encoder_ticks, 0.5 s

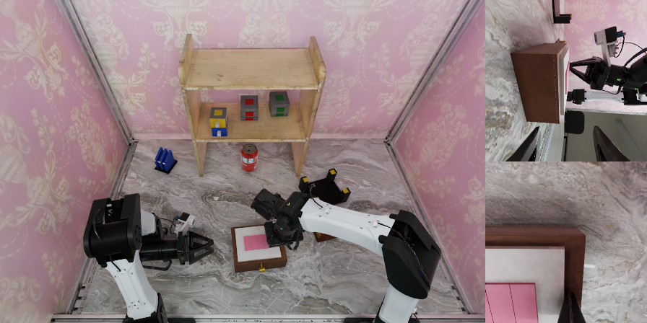R joints 52 104 76 -56 7 43, 237 -41 77, 17 1 -99, 13 -99 2, 1. L joints 11 111 38 -58 83 41, 212 177 81, 11 -99 -9, 1 -9 100, 53. Camera -119 70 883, 64 1 -77, 0 -100 -1
2642,3230,2914,1414,2131,2541,1,2175,3314,2485,1388,2996,2512,53

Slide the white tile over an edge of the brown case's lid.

2679,3277,2981,1399,2132,2583,1,2175,3314,2485,1388,2996,2512,53
